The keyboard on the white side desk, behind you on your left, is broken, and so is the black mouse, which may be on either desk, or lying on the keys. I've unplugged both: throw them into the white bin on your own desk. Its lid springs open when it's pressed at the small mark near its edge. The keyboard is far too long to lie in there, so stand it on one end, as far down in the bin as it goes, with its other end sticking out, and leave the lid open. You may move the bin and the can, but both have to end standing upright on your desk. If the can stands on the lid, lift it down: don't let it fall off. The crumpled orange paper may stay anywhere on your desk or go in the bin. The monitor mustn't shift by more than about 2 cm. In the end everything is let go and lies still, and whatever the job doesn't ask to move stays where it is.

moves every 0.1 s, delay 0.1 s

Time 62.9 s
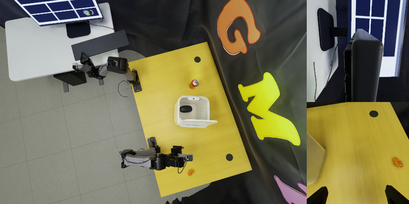C582 R551770198572569506507501400083 L361785387460503591496400502020

L560451525502514510490
L573438529503517513490
L580438530504519512490
L580446528504520509490
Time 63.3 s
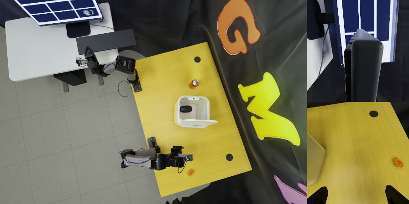C582 R551770198572569506507501400083 L378772395470497595507400499020

L578453526503519506490
L575455523504518505490
L574456521504516504490
L573458519505516503490
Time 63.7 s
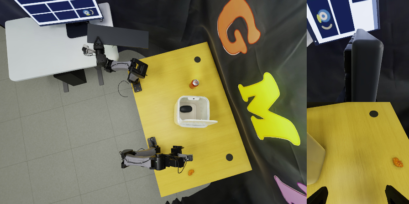C582 R551770198572569506507501400083 L404754404494489599521403491020

L571458517506515501490
L568456513508514501490
L565451511510512501490
L563444506512510502490
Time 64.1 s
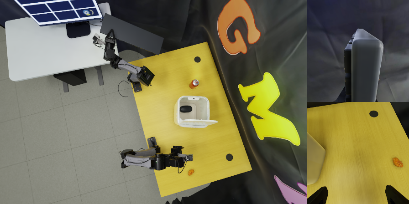C582 R551770198572569506507501400083 L428745410518485597525405481020

L561440503514509503490
L560440499516508503490
L559441496517507503490
L557442492518506502490
